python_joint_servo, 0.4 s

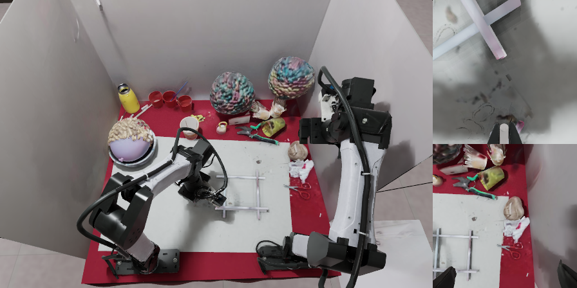R joints -14 78 100 -84 -5 -11, 281 -279 307, 48 -1 -88, -2 -100 0, 92. L joints -33 94 56 -55 11 92, 202 63 35, -14 -14 -98, -83 56 4, 7. Camera -96 5 931, 49 -1 -87, -3 -100 -1
right.servo_j([-0.245, 1.369, 1.739, -1.460, -0.094, -0.185])
right.gripper.move(0.092)
left.servo_j([-0.579, 1.649, 0.980, -0.955, 0.195, 1.604])
left.gripper.move(0.007)

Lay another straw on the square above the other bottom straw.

left.servo_j([-0.737, 1.766, 1.331, -1.093, 0.178, 1.276])
left.gripper.move(0.001)
